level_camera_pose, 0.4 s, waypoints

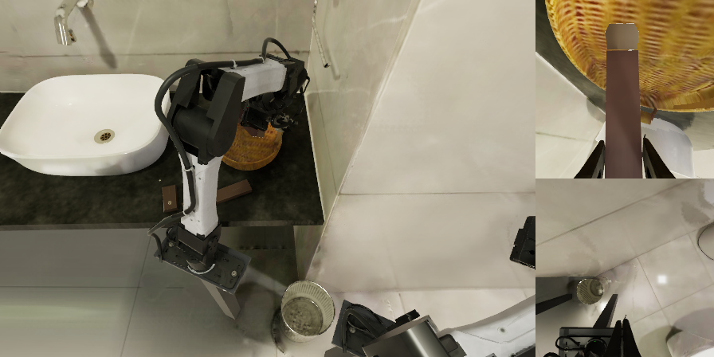R 401 438 169, 21 87 45, 91 0 -41, 0. L -67 587 608, -53 76 38, -21 32 -92, 32. Camera 705, 0 83 56, 100 0 0
R600610292521587545591500459000 L483647402447576538479532408032

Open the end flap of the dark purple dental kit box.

L483645401447574541476533409028
